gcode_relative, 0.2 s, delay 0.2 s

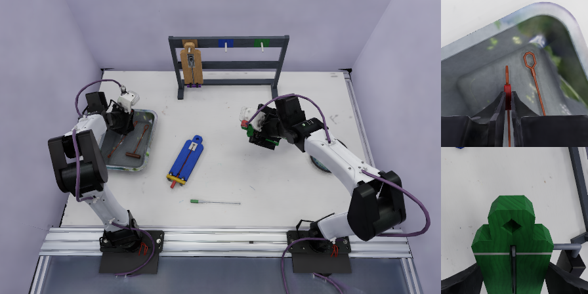R 339 -126 150, 47 52 -71, 88 -26 40, 72. L 416 361 47, 59 -30 -76, -48 -88 -3, 8. Camera -148 8 966, 46 1 -89, 0 -100 -1

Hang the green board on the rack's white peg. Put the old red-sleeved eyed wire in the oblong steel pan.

T1 G91 G1 X14.5 Y0.5 Z9.8 A5.4 B-1.2 C-7.2 S31.1
T2 G91 G1 X0.2 Y0.3 Z0.2 A0.0 B0.0 C0.0 S0.0
